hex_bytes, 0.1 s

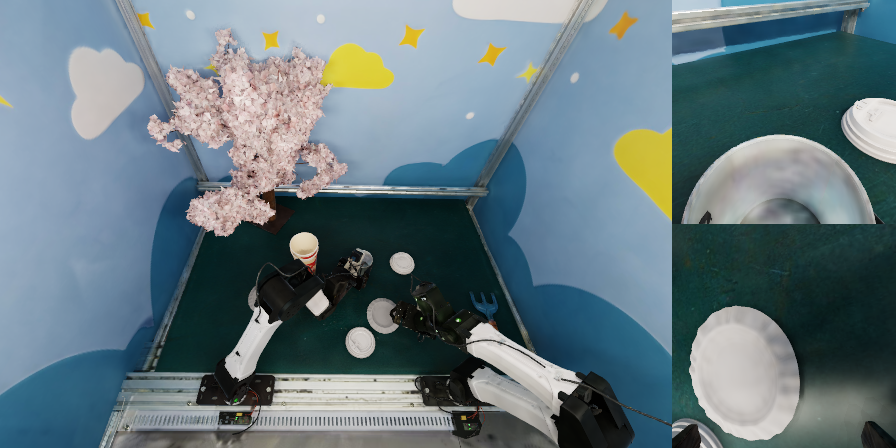R 242 842 311, -27 87 40, 90 38 -21, 91. L 118 851 516, 57 21 80, 82 0 -58, 68. Camera 895, 2 78 63, 100 -3 0

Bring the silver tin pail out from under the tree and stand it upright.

800800800800800800003800800800800800800559
